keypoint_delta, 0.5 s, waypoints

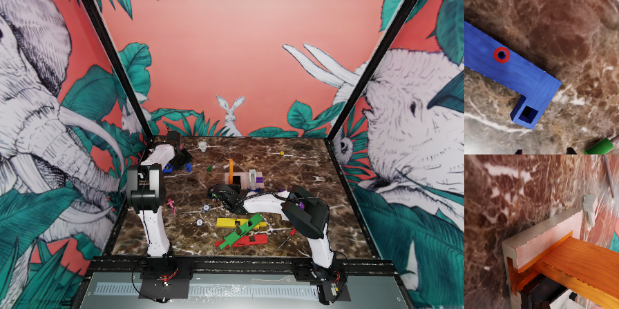R 7 822 464, -4 63 77, -2 -77 63, 0. L -233 800 604, 13 92 37, 72 -35 60, 29. Camera 874, 1 77 64, 100 -1 0

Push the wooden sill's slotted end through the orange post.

R499500497501501500500501500 L513507534414479545396457546
